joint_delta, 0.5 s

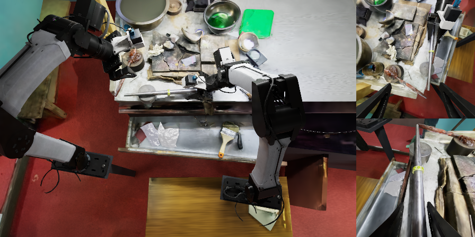R joints 22 124 77 -31 -51 -82, 333 -30 29, -18 77 -61, 95 29 8, 46. L joints -12 89 78 -56 23 49, 335 171 190, 27 -46 -85, -90 -42 -6, 95. Camera -16 -50 792, 29 5 -95, 17 -99 0

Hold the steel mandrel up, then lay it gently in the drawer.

R501504498524501504495
